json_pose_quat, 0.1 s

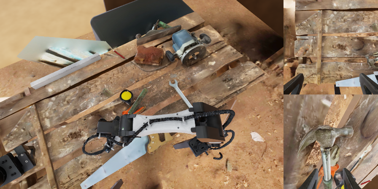R 264 50 72, 33 8 -94, 83 44 33, 41. L 281 351 319, 50 -1 -86, -1 -100 0, 94. Camera 103 23 784, 33 -19 -92, -50 -87 0
{"right": {"position": [0.264, 0.050, 0.072], "rotation": [0.122, 0.514, 0.840, 0.124], "gripper": 0.041}, "left": {"position": [0.281, 0.351, 0.319], "rotation": [0.002, 0.965, -0.007, 0.261], "gripper": 0.094}}

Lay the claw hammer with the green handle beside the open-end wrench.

{"right": {"position": [0.263, 0.042, 0.069], "rotation": [0.143, 0.508, 0.843, 0.099], "gripper": 0.042}}
